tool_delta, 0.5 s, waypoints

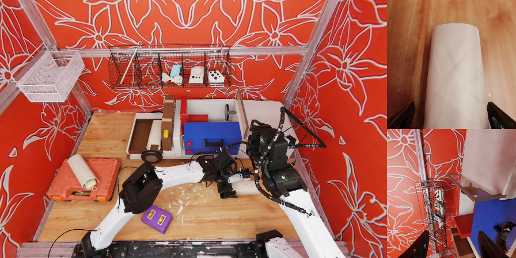R 207 548 461, -1 28 96, 1 96 -28, 62. L 171 850 383, 62 79 0, 1 -1 -100, 87. Camera 874, -1 76 65, 100 1 0

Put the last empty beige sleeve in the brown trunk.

R500500500500500500501 L504499499500501500499
